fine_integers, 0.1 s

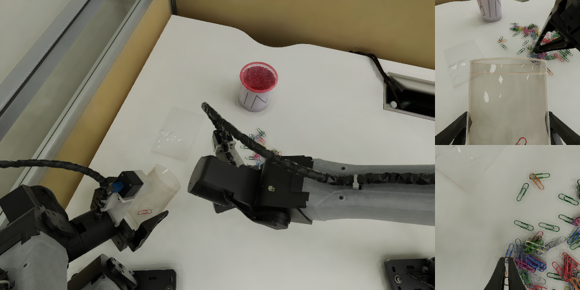R 200 107 49, 44 20 -88, 30 -95 -6, 6. L 159 259 84, 55 -64 -54, -77 -64 -2, 83. Camera 25 143 592, 44 -4 -90, -4 -100 2
19984,10724,4884,-28897,-4153,-7157,649,15944,25942,8399,22224,-10551,12236,8281

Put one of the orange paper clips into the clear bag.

20014,12297,9687,-26221,-6630,-6947,296,15936,25939,8388,22224,-10545,12220,7932
